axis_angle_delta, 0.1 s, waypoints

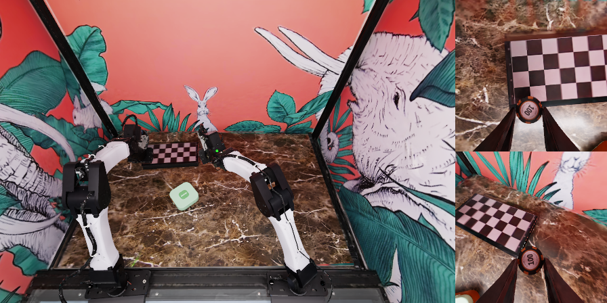R 523 41 105, 65 39 -65, 51 -86 -1, 38. L 503 314 74, 45 -1 -90, 1 -100 1, 39. Camera -105 -49 869, 64 -2 -77, -1 -100 2

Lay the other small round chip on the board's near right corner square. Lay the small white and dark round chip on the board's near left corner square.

right position: 0.6 5.0 -1.6; rotation: -0.51 0.51 0.69 4.3; gripper: 3.4
left position: 0.8 0.5 -0.1; rotation: 0.16 -0.85 0.51 3.2; gripper: 3.4
